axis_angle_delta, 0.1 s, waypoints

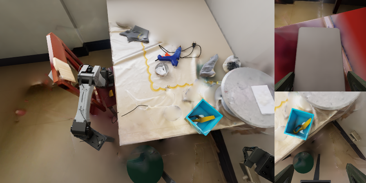R 271 -347 309, 47 1 -88, 1 -100 -1, 92. L 445 547 -250, 50 37 -78, 66 -75 6, 91. Camera 94 32 801, 33 19 -92, 50 -86 0

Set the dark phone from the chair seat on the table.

right position: 0.0 0.0 0.0; rotation: 0.27 -0.96 -0.08 0.1
left position: 0.2 -0.5 -0.5; rotation: 0.81 0.59 -0.01 4.2; gripper: 9.1
